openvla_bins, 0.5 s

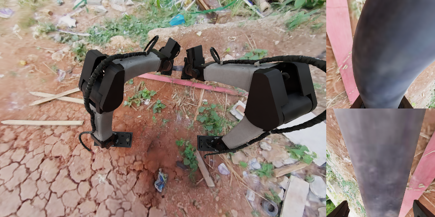R 140 -263 599, -10 -45 89, -9 89 44, 78. L 39 -272 603, 20 -32 93, 13 -93 -35, 33. Camera 683, 0 -23 -97

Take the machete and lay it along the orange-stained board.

128 128 128 128 127 128 104 128 128 128 128 128 128 0
